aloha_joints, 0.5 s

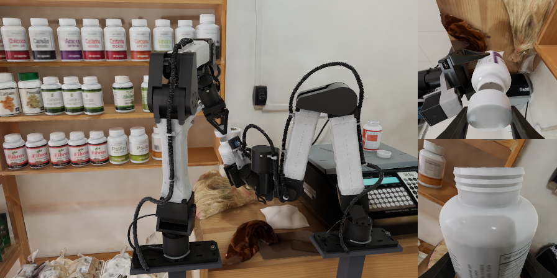R joints 67 104 21 82 55 -22, 261 33 246, 98 21 -1, 19 -90 39, 67. L joints -19 89 97 -88 19 -111, 256 81 360, 6 -37 -93, 100 2 5, 48. Camera -610 228 604, 95 -12 -30, -12 -99 0
[-0.335, 1.545, 1.695, -1.532, 0.339, -1.946, 0.51, 1.169, 1.816, 0.370, 1.423, 0.961, -0.379, 0.72]

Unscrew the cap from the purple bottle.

[-0.328, 1.550, 1.724, -1.560, 0.340, -1.936, 0.05, 0.616, 1.515, 0.180, 1.334, 0.556, -0.263, 0.29]
